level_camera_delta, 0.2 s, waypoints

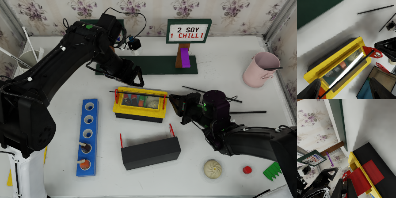R 83 627 356, -63 36 69, -6 86 -51, 5. L -58 580 398, 51 86 -1, 71 -43 -55, 80. Camera 717, 0 87 49, 100 0 0

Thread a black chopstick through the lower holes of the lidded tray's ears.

R494499502501500501495 L500500500500500500501
